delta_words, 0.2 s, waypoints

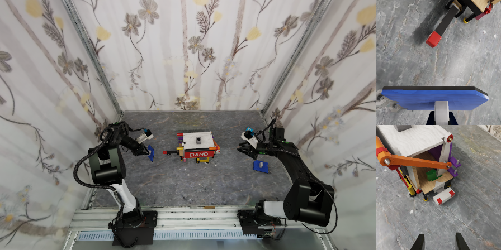R 295 717 439, -71 58 40, 49 -1 87, 30. L -227 786 442, 58 81 -1, 55 -40 -74, 12. Camera 893, 1 77 64, 100 -1 0

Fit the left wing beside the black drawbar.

R right 0 tipaway 0 L right 60 up 20 away 30 tipaway 17 cw 15 tipright 12 close 12
